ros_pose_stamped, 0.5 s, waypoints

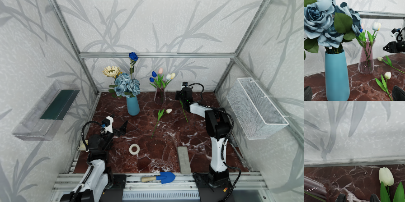R 607 -174 141, 91 12 -39, 5 -98 -18, 26. L 290 243 240, 88 -46 10, -46 -89 0, 95. Camera -104 56 882, 64 -1 -77, -1 -100 0
right_pose: {position: {x: 0.6065, y: -0.1741, z: 0.1406}, orientation: {x: -0.832, y: 0.029, z: -0.547, w: 0.090}}
right_gripper: {position: 0.0258}
left_pose: {position: {x: 0.2896, y: 0.2428, z: 0.2403}, orientation: {x: 0.650, y: -0.158, z: 0.722, w: 0.176}}
left_gripper: {position: 0.0946}

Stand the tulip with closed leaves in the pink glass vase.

right_pose: {position: {x: 0.6213, y: -0.2276, z: 0.0529}, orientation: {x: -0.946, y: 0.000, z: -0.323, w: 0.000}}
right_gripper: {position: 0.0263}
left_pose: {position: {x: 0.2896, y: 0.2426, z: 0.2402}, orientation: {x: 0.650, y: -0.157, z: 0.722, w: 0.177}}
